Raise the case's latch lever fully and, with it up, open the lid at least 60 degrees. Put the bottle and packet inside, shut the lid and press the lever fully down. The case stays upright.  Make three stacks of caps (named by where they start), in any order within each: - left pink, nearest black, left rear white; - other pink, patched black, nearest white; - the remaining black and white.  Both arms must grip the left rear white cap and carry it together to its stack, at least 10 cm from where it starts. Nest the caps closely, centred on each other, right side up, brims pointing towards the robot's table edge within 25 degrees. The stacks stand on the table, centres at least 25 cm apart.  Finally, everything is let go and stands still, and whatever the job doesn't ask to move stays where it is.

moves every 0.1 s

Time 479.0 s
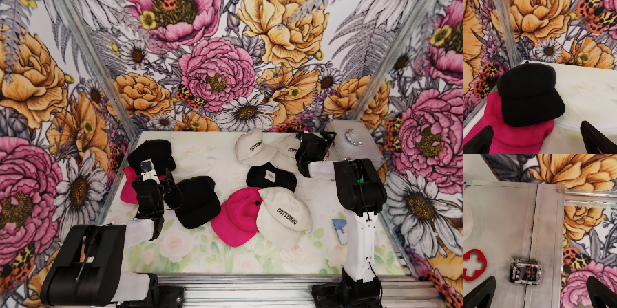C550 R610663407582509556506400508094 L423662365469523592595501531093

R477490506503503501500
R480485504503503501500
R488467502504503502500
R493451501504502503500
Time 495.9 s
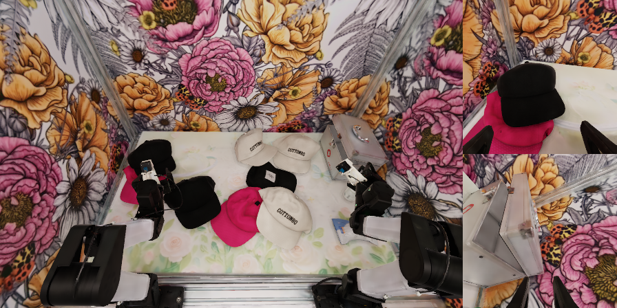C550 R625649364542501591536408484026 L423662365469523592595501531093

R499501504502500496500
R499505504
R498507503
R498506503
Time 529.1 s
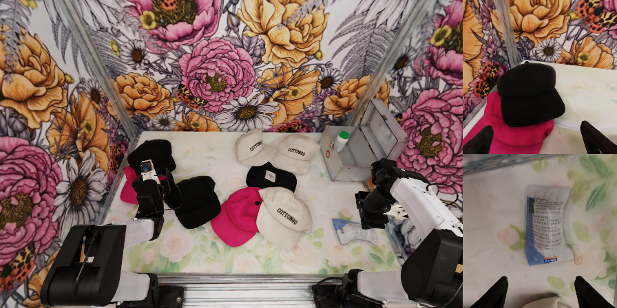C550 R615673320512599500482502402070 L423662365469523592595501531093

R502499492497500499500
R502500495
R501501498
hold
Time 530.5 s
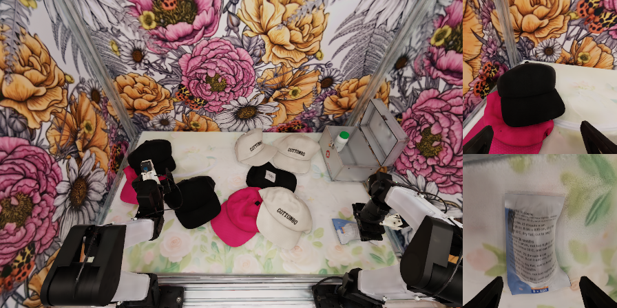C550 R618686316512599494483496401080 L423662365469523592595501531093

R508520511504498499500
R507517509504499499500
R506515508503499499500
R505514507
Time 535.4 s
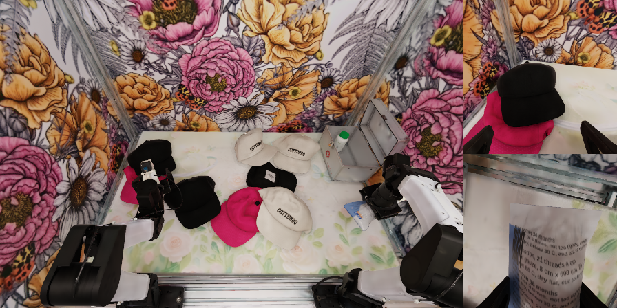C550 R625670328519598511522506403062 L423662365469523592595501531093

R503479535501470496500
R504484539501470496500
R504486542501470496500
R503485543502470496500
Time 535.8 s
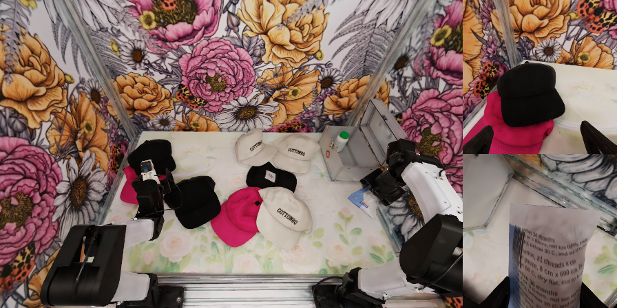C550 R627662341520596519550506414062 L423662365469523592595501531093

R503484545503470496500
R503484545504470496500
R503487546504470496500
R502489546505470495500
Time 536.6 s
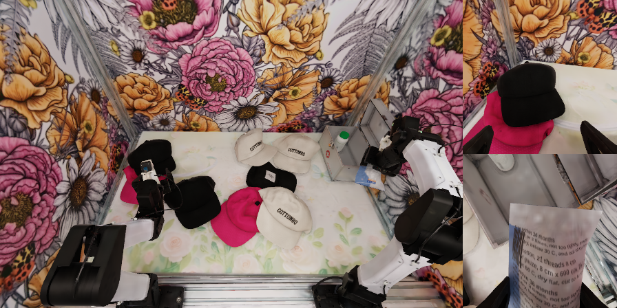C550 R631654363516593534586504449062 L423662365469523592595501531093

R501498554513471493500
R502498556514471493500
R503499559515474493500
R503501561515477494500
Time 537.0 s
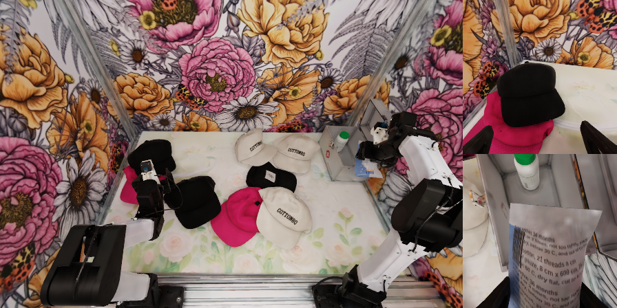C550 R632655377511588546597501475062 L423662365469523592595501531093

R503501554513482495500
R503503554512487497500
R502506554511491498500
R501507551510493499500
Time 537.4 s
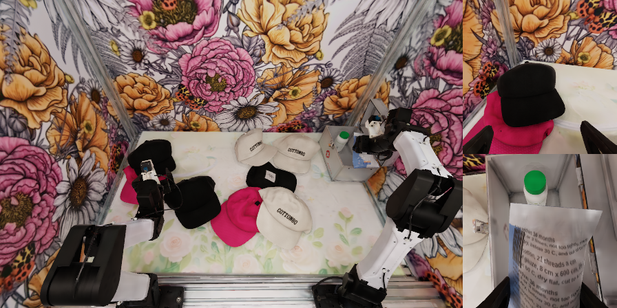C550 R635657390508585553599499485062 L423662365469523592595501531093

R500520542506495500500
R500530534502496500500
R499525525502497501500
R499535520499497501500
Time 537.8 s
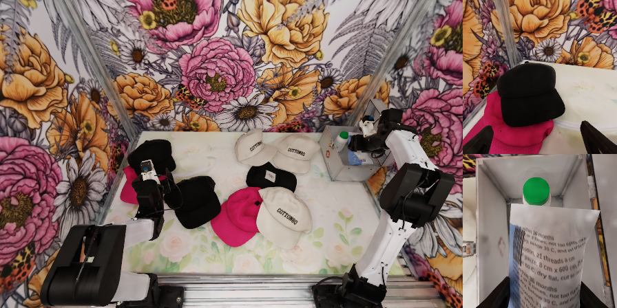C550 R636663397507585552599500487062 L423662365469523592595501531093

R499539515497498501500
R499529515
R500531513498498500500
R501532512498498499500
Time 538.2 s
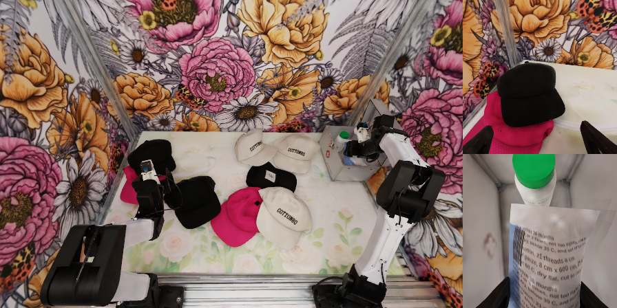C550 R636675397505589546599501488062 L423662365469523592595501531093

R501524512
R500528511498498499500
R500527510498498499500
R500528510498498500500
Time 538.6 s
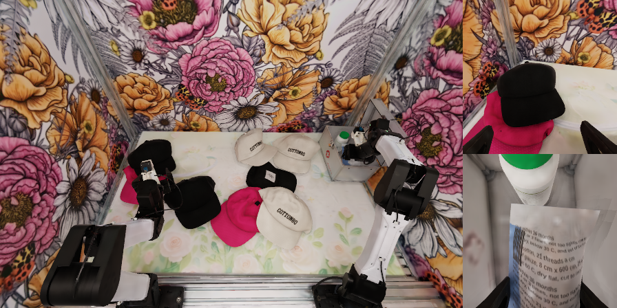C550 R637682397505591541599500488062 L423662365469523592595501531093

R498523508
R498520508499498500500
R498517508
R498518508499498500500
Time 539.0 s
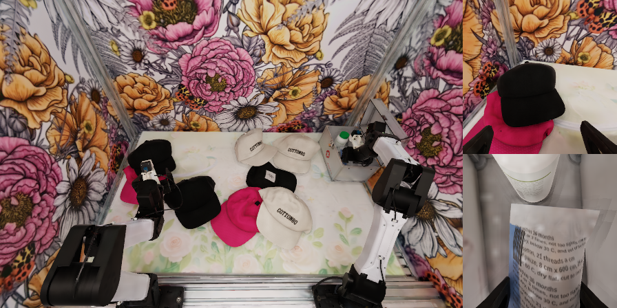C550 R637687397505592539599500488062 L423662365469523592595501531093

R498518508
R497518508
R497517507499499500500
R497517507
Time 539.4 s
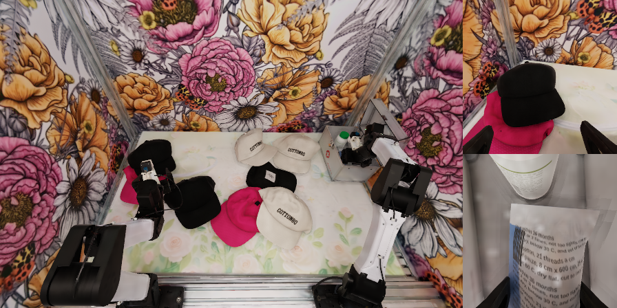C550 R637689397505593537599500488062 L423662365469523592595501531093

R496518507
R496516507
R496513507
R496513507
R496513507
R496512507
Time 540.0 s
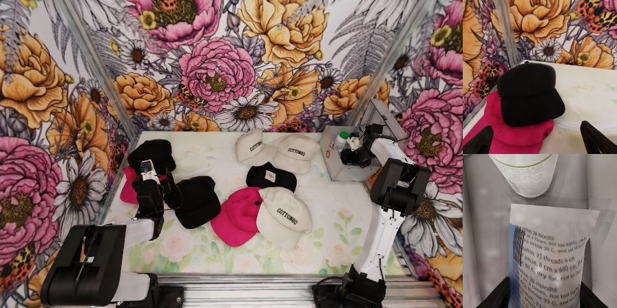C550 R637691397505593536599499488062 L423662365469523592595501531093

R496512507
R496511506
R497507504
R499503502
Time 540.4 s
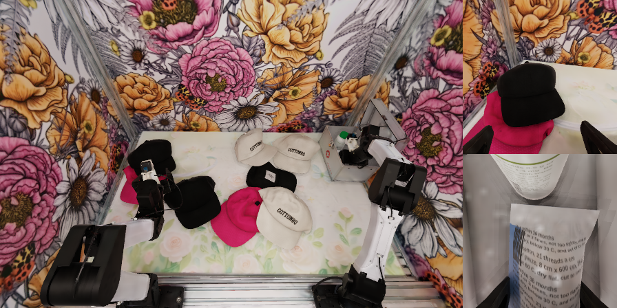C550 R636693399505593537599499489062 L423662365469523592595501531093

hold
R499502500
R499502499
R499502499
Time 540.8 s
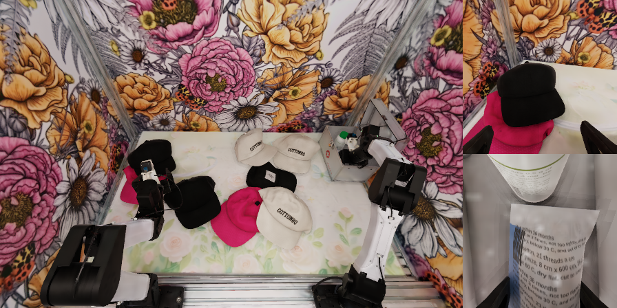C550 R637693399505593538599499489062 L423662365469523592595501531093

R499502499
R499502499
R499502499
R499502499
R499502499
R499501499
R499501499498500501515
R499501499498500501515
R500499499499500500509
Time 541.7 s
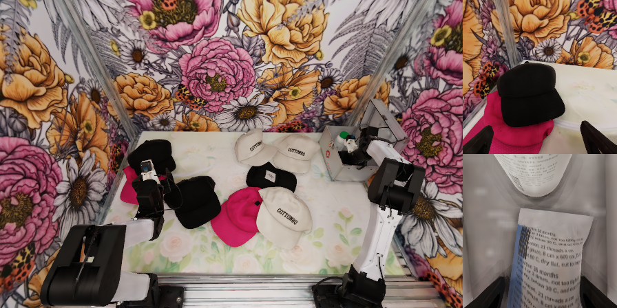C550 R636696399503593536599501490076 L423662365469523592595501531093

R501492501
R502481505504500499500
R502473507506500498500
R501463509509500498500
R501453511511500498500
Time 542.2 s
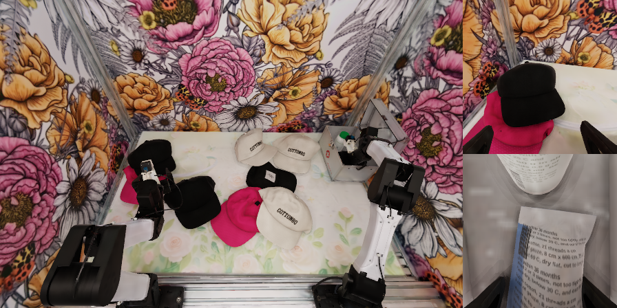C550 R636695399503593536599501490076 L423662365469523592595501531093

R501443513514500497500
R501439513515500497500
R500435511517501497500
R499435508517501498500
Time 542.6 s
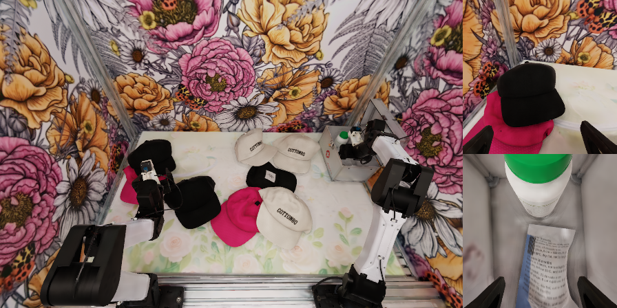C550 R636682401504589546600500490076 L423662365469523592595501531093

R498432501518501498500
R498428497519501498500
R498424485520501497500
R500421476521502496500
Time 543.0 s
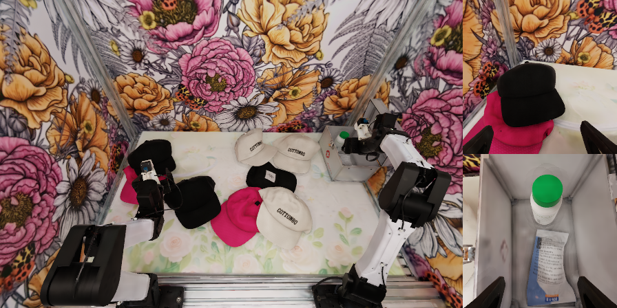C550 R633668399504583556600501491076 L423662365469523592595501531093

R504432469520502495500
R511444467520503494500
R514456466519504494500
R512469478515503494500
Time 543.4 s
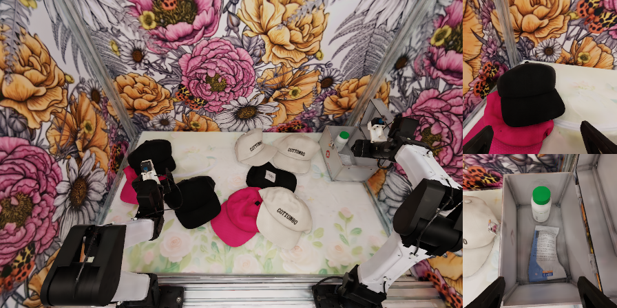C550 R633654387508574566599499489076 L423662365469523592595501531093

R511468479515502493500
R511465476517501492500
R512464465517502492500
R512464475516501492500
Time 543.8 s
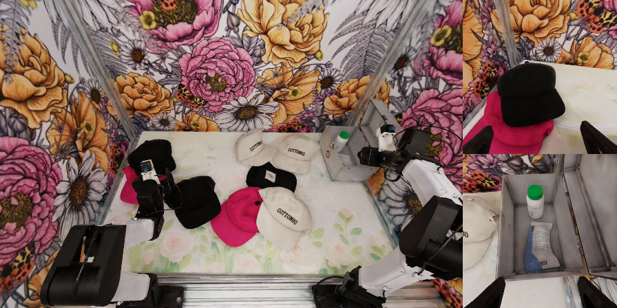C550 R635650375512567573599498486076 L423662365469523592595501531093

R512462477517501491500
R512465475517501490500
R514468465517502490500
R513468475515501491500
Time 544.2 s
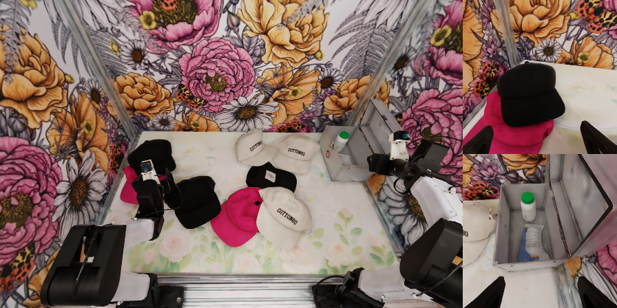C550 R637644366517558580598495483076 L423662365469523592595501531093

R522468487516500490500
R528472497516500490500
R532478496515501491500
R525480498513500492500
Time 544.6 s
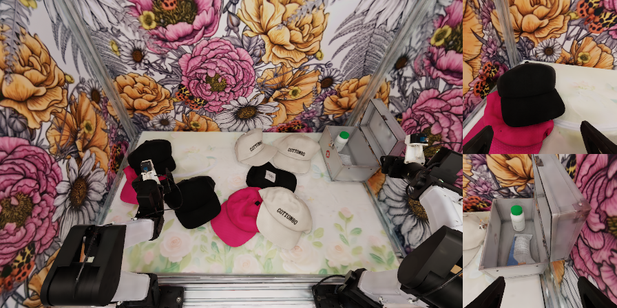C550 R645639363522547585598492480076 L423662365469523592595501531093

R521483502511499493500
R518487504509499494500
R518490503508500494500
R516489502507500494500
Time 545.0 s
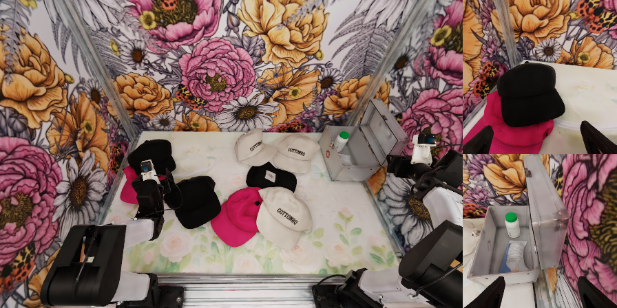C550 R650637364522542588598491480076 L423662365469523592595501531093

R515487502507500494500
R514488502506501494500
R515488502506501494500
R515486501506501494500
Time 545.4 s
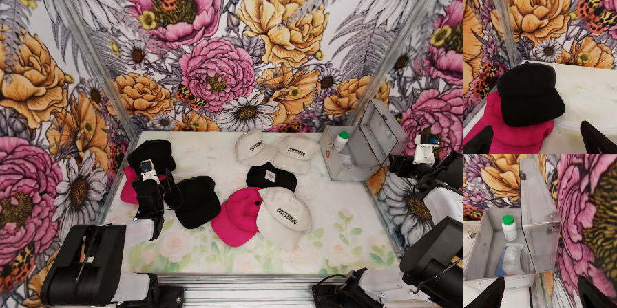C550 R652638364522540589597490480076 L423662365469523592595501531093

R514485500506501494500
R511485500505501494500
R509484501505501495500
R508485500505501495500
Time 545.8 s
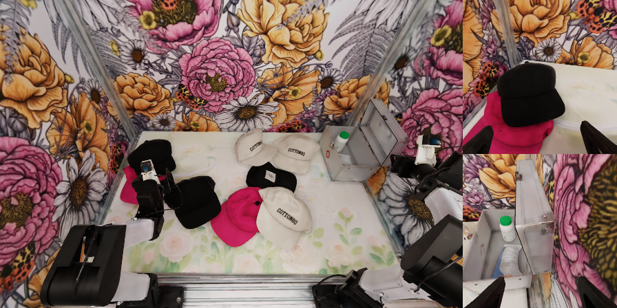C550 R653638364523539589597490480076 L423662365469523592595501531093

R508485500505501495500
R508485500505501495500
R507486500504501495500
R506488500503501496500
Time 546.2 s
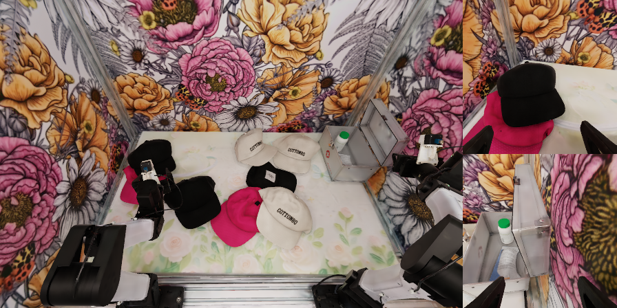C550 R655636364524536590597489479076 L423662365469523592595501531093

R504490500502501497500
R503492500502500498500
R501495499
R500498499
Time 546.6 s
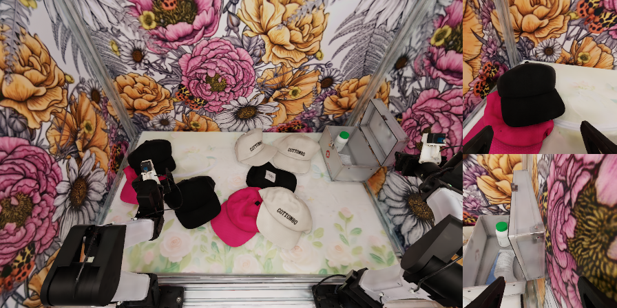C550 R656634364525534591597487478076 L423662365469523592595501531093

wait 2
R498499504
R497499508500500499500
R496498512
R497500515499500498500
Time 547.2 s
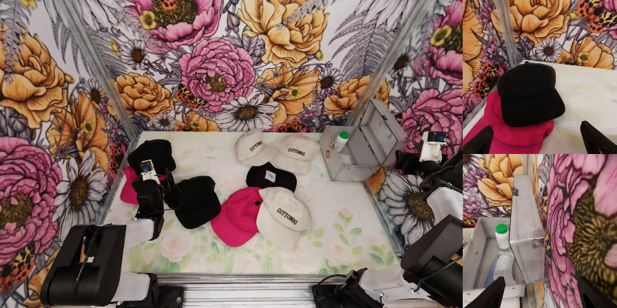C550 R655632366525533591597486479076 L423662365469523592595501531093

R497503521
R499506524
R500507525
R501506523
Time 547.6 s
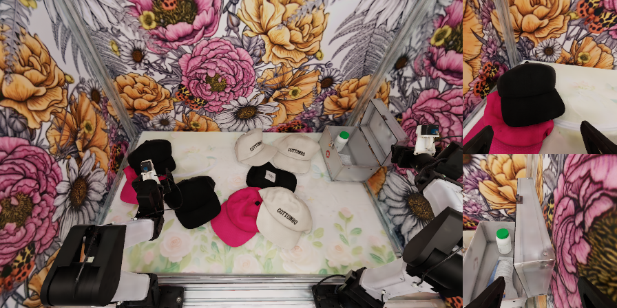C550 R655632372524533591597484480076 L423662365469523592595501531093

R502506520
R502505513
R501506511
R500506511499502502500
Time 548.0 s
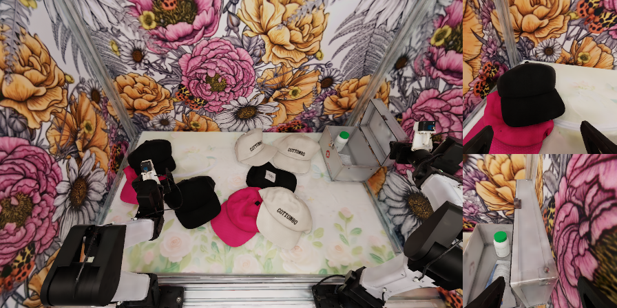C550 R655632376525533591596483480076 L423662365469523592595501531093

R499506513
R499506514500502502500
R500506513499502502500
R500506512499502503500
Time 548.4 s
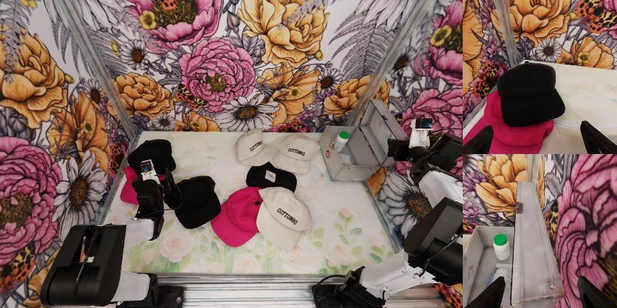C550 R655632379524532591596482480076 L423662365469523592595501531093

R500506509499502503500
R499507506499502503500
R499509504499502503500
R499509504499502503500
R498509504499502503500
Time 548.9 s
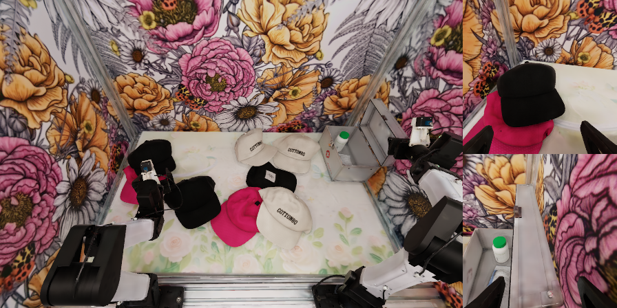C550 R656631380525532592596483480076 L423662365469523592595501531093

R498509504498501503500
R499509503498501502500
R500506502
R500503500
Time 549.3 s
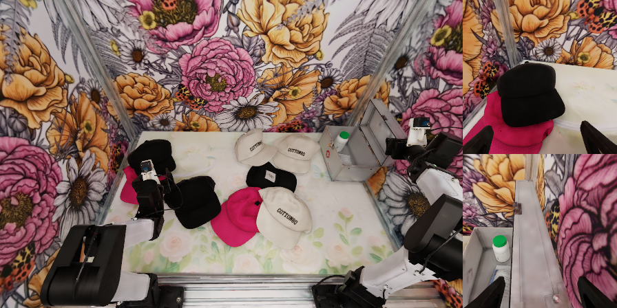C550 R655633381525533591596484479076 L423662365469523592595501531093

hold
hold
hold
R499501500500500501495
R499500500500500501495
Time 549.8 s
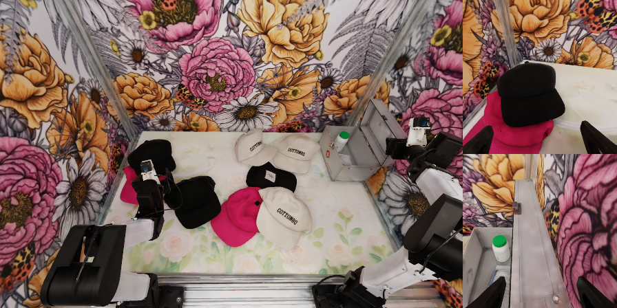C550 R655633381526533591596484479074 L423662365469523592595501531093

R499500500500500500494
R499500500500500500494
R500500499500500500494
R500500499500500500494
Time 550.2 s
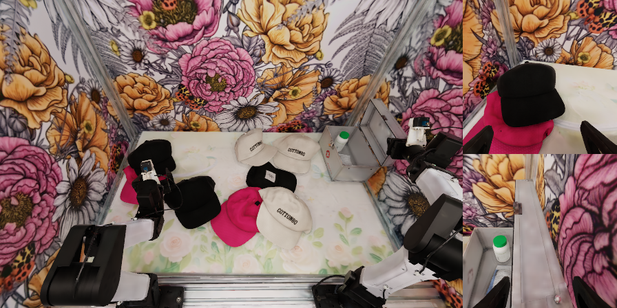C550 R655633381525533591596485479065 L423662365469523592595501531093

R500500499500500500494
R500500499500500500494
R500500499500500500494
R500500499500500500494
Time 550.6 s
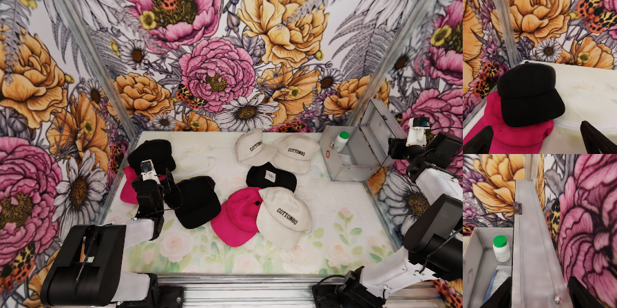C550 R655633381525533591596485479057 L423662365469523592595501531093

R500500499500500500494
R501500499500500500494
R500500499500500500494
R501500499500500500494
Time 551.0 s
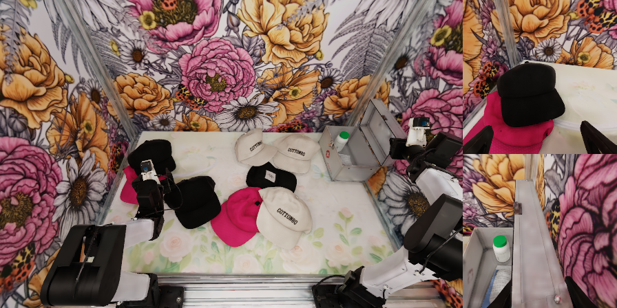C550 R655633381525533591596485479049 L423662365469523592595501531093

R501500499500500500494
R501501499500500500494
R500500500500500500494
R500501500500500500494
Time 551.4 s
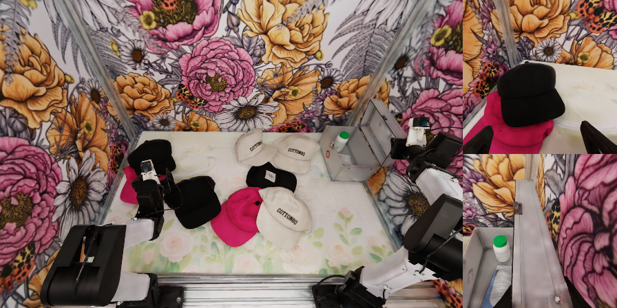C550 R655633381525533591596485479041 L423662365469523592595501531093

R500500500500500500494
R500500499500500500495
R500500500500500500507
hold
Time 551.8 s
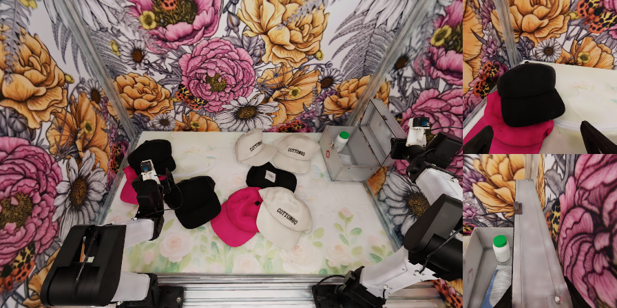C550 R655633381525533591596484479041 L423662365469523592595501531093

hold
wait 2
R493501500500500494500
R486501500499500488500
R477503500499500481500
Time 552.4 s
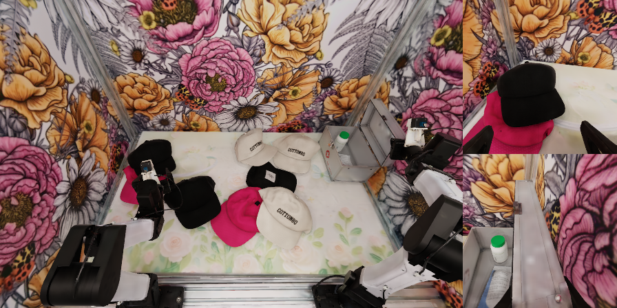C550 R655633381527532591596481478041 L423662365469523592595501531093

R470505501498500476500
R468507502498499472500
R468510503497499471500
R469513503497499471500
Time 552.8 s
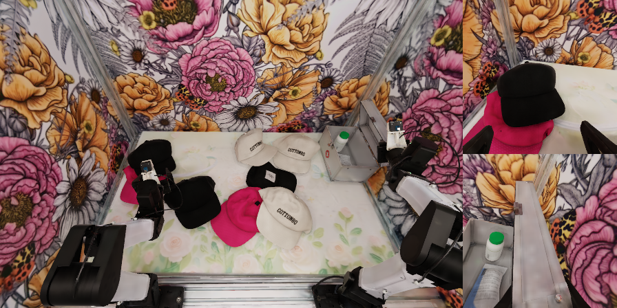C550 R645635381536523590587455477041 L423662365469523592595501531093

R470515502496499471500
R471518502496499471500
R473521502496499471500
R474523502496499471500
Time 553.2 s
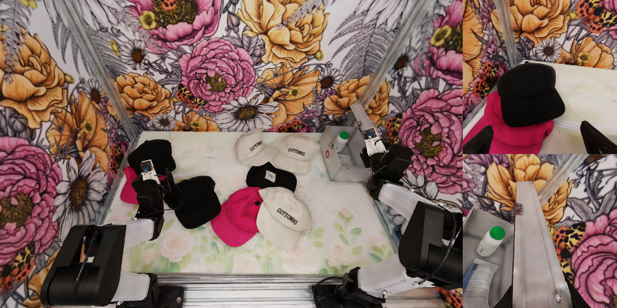C550 R636638382541514590571433479040 L423662365469523592595501531093

R476525503497500470500
R478528502497500470500
R481529502497500471500
R488523502497501479500
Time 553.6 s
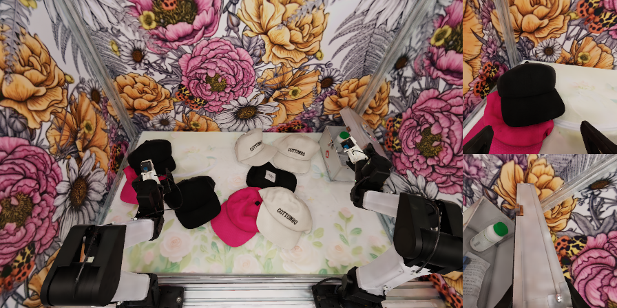C550 R629644382542504591552417480040 L423662365469523592595501531093

R491522501497501482500
R493522501497501484500
R494522500497501484500
R495520500497502486500
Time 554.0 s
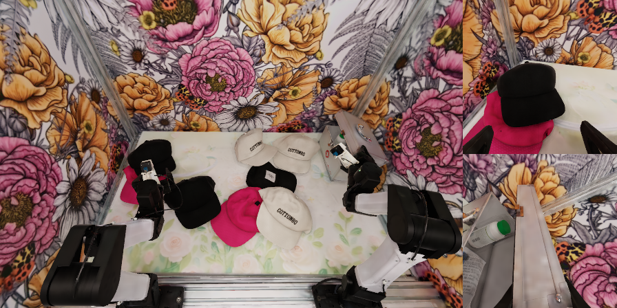C550 R625649383541497591535408481040 L423662365469523592595501531093

R498516499497502491500
R499515499497502492500
R500516499497502492500
R499517499497502491500
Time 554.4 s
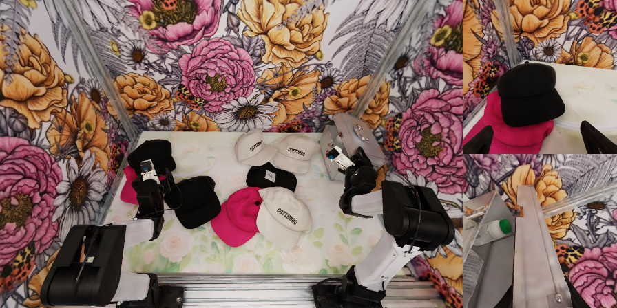C550 R624651383540494592528406481040 L423662365469523592595501531093

R499517499497503491500
R500516499497503492500
R501514499497503495500
R503511499497503497500
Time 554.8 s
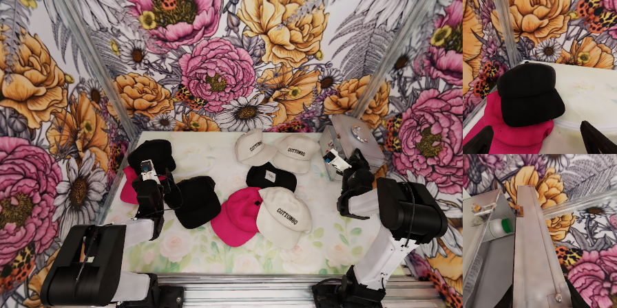C550 R623653383539491592522404482040 L423662365469523592595501531093

R503510499498503498500
R503510499498503499500
R503510499498503499500
R504508498498503500500
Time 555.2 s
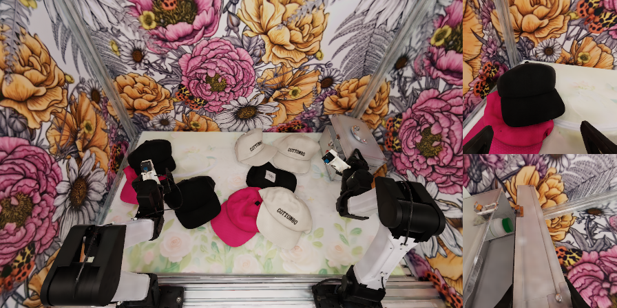C550 R622654383540491591520404482040 L423662365469523592595501531093

R504507498498502500500
R504507499
R502506499
R502506499
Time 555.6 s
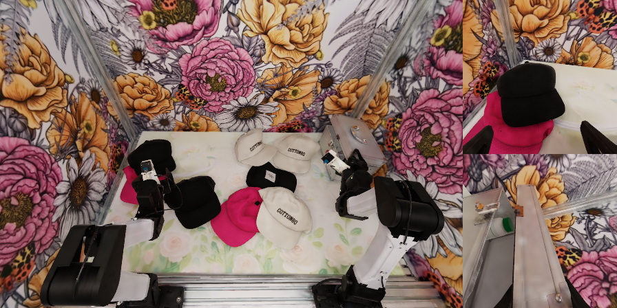C550 R622654383540491591519404482040 L423662365469523592595501531093

R502505499
R502505499
R502505499
R502505499
R502505499
R502505499
R502505499
R502504499
R502504499
R502504499
R502504499
R501504499
R501504499
R501504499
R501504500
R501504500
R501504500
R501503500
R501503500
R501503500
R501502500
R501502500
R501502500
hold
hold
R501502500
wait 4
R501502499499500501514
R501501499499500501514
